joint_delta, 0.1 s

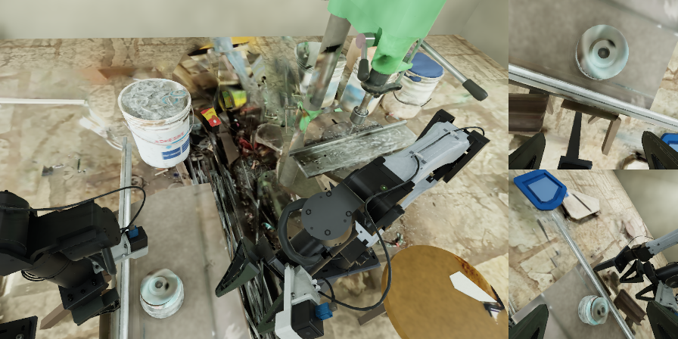R joints 110 59 57 -29 0 -45, -116 -82 280, -29 81 -52, 53 58 61, 91. L joints -86 75 62 -61 0 -14, 16 131 151, 1 -27 -96, -95 -30 7, 92. Camera -229 -3 739, 59 -27 -76, -28 -95 13

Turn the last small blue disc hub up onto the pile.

R500500500500500500501 L500418457501499500501
